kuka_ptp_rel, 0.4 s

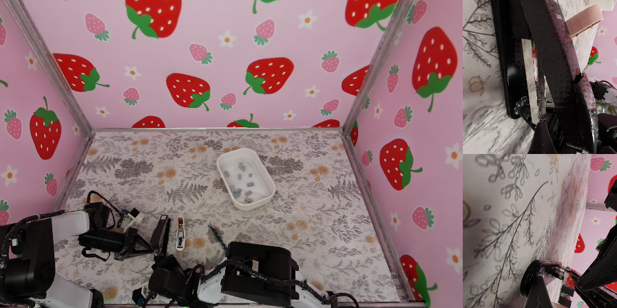R joints 81 124 57 31 35 -67, 171 164 17, 67 56 -49, 38 31 87, 0. L joints 8 91 35 -47 54 13, 188 194 57, -1 -83 -56, 3 -56 83, 0. Camera -121 -59 885, 64 0 -77, -1 -100 0

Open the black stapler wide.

R: PTP_REL {A1 -0.01, A2 -0.07, A3 -0.25, A4 0.54, A5 -0.01, A6 0.04}
L: PTP_REL {A1 -2.93, A2 -1.75, A3 6.42, A4 -7.80, A5 0.02, A6 -3.12}
